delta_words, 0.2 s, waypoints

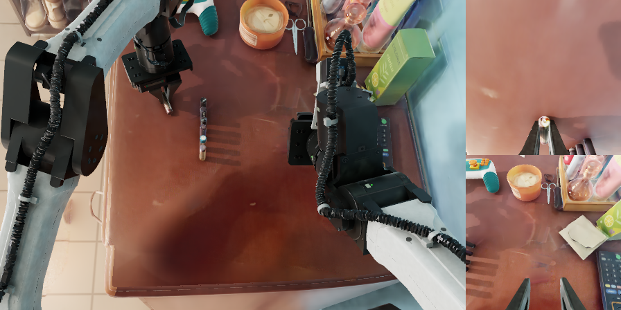R 166 612 324, -1 64 77, 100 -1 3, 31. L -70 719 417, 8 98 -17, 92 -1 38, 10. Camera 732, 7 92 39, 100 -7 0

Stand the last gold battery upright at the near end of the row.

R right 0 close 1 L left 3 up 25 near 3 tipaway 5 tipleft 3 close 10
